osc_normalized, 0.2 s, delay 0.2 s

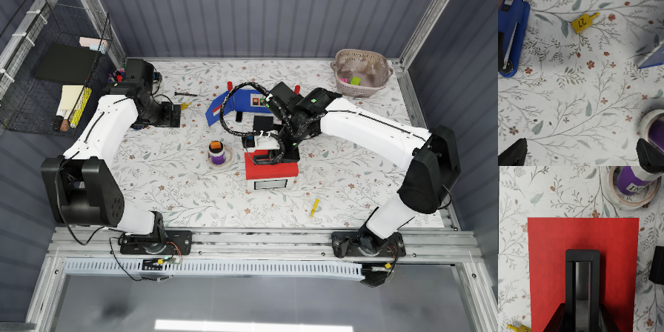R 205 -29 145, 1 34 -94, 100 8 4, 23. L 330 297 153, 42 -1 -91, -3 -100 0, 90. Camera -196 23 840, 47 2 -88, 1 -100 -1

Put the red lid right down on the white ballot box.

[-0.002, -0.004, -0.039, 0.006, 0.000, 0.003, 1.00, 0.000, 0.000, 0.000, 0.000, 0.000, 0.000, -1.00]
